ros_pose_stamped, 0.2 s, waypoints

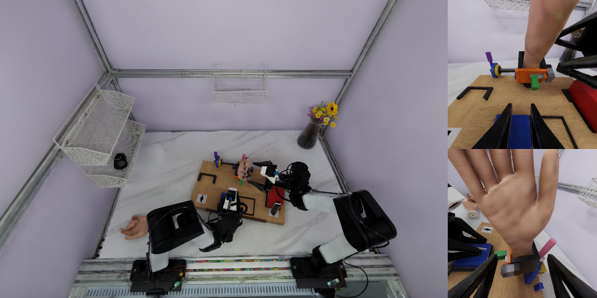R 326 -70 178, 38 92 -10, 87 -32 37, 74. L 266 13 110, 97 -22 -12, -21 -98 3, 29. Camera -119 71 883, 63 -2 -77, -2 -100 1
right_pose: {position: {x: 0.3265, y: -0.0705, z: 0.1780}, orientation: {x: -0.530, y: -0.520, z: -0.617, w: 0.260}}
right_gripper: {position: 0.0739}
left_pose: {position: {x: 0.2661, y: 0.0134, z: 0.1097}, orientation: {x: 0.746, y: -0.072, z: 0.657, w: 0.082}}
left_gripper: {position: 0.0289}

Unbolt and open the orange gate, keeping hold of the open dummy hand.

right_pose: {position: {x: 0.3272, y: -0.0711, z: 0.1779}, orientation: {x: -0.528, y: -0.521, z: -0.618, w: 0.259}}
right_gripper: {position: 0.0735}
left_pose: {position: {x: 0.2728, y: -0.0013, z: 0.1162}, orientation: {x: 0.731, y: -0.073, z: 0.673, w: 0.086}}
left_gripper: {position: 0.0282}
